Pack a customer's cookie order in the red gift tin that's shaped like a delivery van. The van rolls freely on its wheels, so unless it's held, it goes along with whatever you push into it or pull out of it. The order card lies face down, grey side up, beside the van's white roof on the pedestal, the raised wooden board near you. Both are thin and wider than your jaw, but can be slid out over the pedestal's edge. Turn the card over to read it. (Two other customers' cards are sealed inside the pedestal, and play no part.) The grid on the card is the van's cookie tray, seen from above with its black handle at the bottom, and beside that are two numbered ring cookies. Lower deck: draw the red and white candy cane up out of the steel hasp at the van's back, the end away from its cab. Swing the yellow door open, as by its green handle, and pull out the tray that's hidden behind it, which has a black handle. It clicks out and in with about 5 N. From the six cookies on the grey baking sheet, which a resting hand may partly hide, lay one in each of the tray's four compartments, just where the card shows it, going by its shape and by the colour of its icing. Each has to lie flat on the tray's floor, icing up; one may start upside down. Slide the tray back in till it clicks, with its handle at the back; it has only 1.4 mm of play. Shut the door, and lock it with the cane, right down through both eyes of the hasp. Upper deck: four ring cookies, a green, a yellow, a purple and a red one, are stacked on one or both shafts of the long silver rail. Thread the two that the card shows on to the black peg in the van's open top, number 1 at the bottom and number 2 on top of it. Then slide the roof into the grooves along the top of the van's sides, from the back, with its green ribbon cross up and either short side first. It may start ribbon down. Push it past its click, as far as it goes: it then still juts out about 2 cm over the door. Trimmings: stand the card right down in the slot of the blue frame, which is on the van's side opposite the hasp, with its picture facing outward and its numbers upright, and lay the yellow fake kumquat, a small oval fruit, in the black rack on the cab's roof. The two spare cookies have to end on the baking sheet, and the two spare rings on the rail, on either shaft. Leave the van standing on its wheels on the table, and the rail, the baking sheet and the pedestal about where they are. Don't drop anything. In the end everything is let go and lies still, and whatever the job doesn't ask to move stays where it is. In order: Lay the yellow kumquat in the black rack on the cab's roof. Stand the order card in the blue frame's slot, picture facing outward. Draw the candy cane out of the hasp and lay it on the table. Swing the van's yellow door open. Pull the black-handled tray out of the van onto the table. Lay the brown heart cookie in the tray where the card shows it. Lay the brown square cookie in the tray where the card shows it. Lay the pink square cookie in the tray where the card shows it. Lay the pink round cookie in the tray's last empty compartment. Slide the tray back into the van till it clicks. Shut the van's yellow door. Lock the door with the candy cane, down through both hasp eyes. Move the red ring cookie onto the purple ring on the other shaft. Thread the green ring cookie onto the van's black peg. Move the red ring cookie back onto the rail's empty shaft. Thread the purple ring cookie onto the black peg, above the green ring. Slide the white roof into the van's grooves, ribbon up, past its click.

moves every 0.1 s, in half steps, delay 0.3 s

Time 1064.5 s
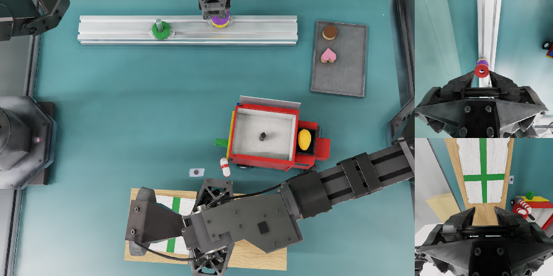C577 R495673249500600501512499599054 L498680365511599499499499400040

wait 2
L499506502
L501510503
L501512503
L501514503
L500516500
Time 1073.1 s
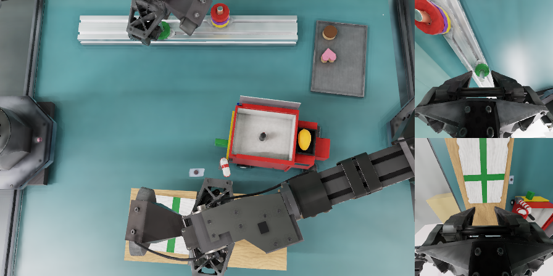C577 R495673249500600501512499599054 L465692359499600499458499409052

hold
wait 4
L500498500501500498473
L500498500501500498473
L500500500498500499483
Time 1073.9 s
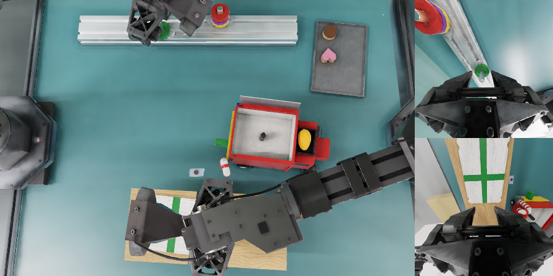C577 R495673249500600501512499599054 L465693359499600499458499409052

L500500500498500499486
L500498500500500500486
L500500500500500500486
L500480500
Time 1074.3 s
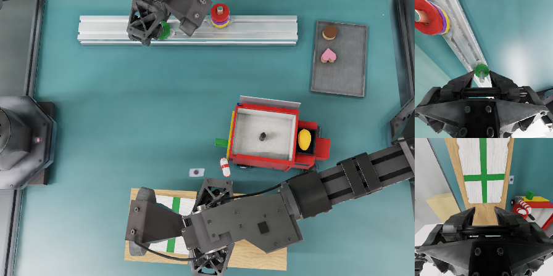C577 R495673249500600501512499599054 L465693359500600499458499409040

L502462501
L503444502
L506430506
L506426506
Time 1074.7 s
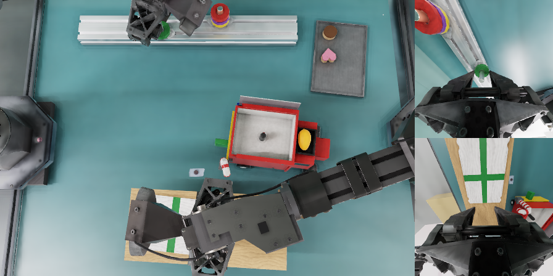C577 R495673249500600501512499599054 L465692358499600498458498409040

L507426507
L507446507505498496490
L507466507505498496490
L510452504
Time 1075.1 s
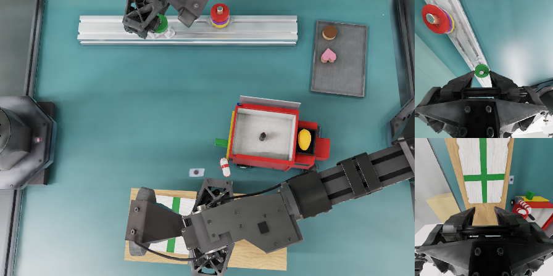C577 R495673249500600501512499599054 L465683358498600497458497409040

L511428502503502495490
L525406483503510495490
L539396465503518495490
L555396440502528497490
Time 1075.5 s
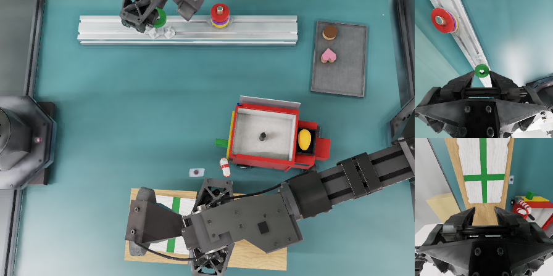C577 R495673249500600501512499599054 L465677358498600498458497409040

L567398424502534497490
L567418421502532497490
L563438427502528497490
L557454432502524497490
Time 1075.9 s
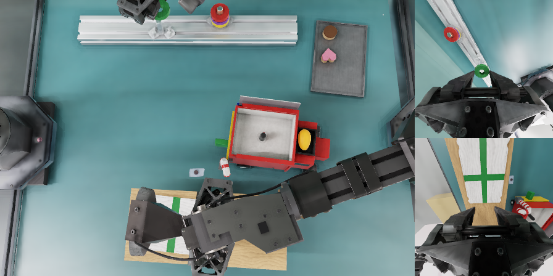C577 R495673249500600501512499599054 L470664353497600497450496414040

L556472434501522498490
L557488432500522500490
L560494429499522502490
L561496427500520500490
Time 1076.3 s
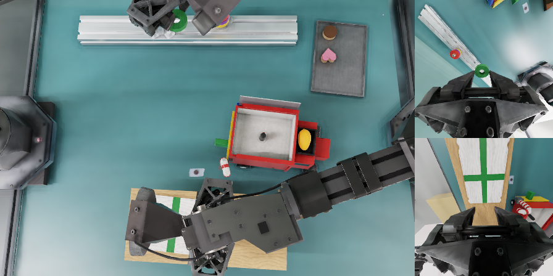C577 R495673249500600501512499599054 L480655340498600498437497423040

L561494427501520498490
L559494426501520498490
L559496426501518498490
L559496426500518496490
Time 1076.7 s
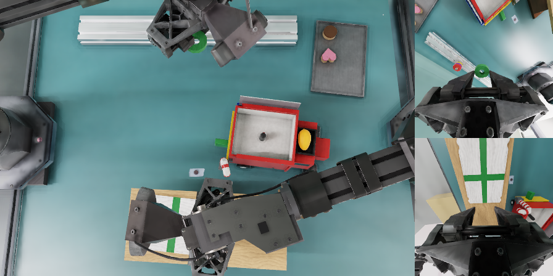C577 R495673249500600501512499599054 L489654329496600498428496431040

L557496425500516496490
L557502425500518496490
L557510425500520496490
L556516427499522497490
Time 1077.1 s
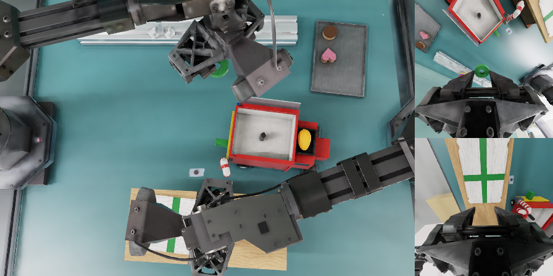C577 R495673249500600501512499599054 L499654316497600499420497440040

L552526429499524497490
L549534434499526497490
L544536438500524496490
L533522455500518496490
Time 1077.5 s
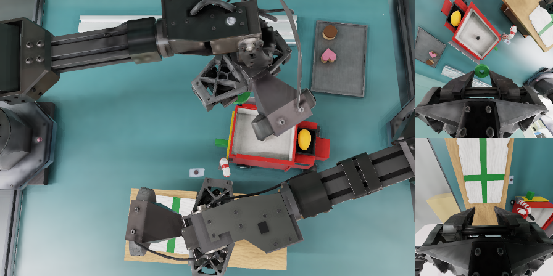C577 R495673249500600501512499599054 L508658305497600499414497450040

L529520466500512496490
L524520477500508496490
L523522479500506496490
L520518480500506496490
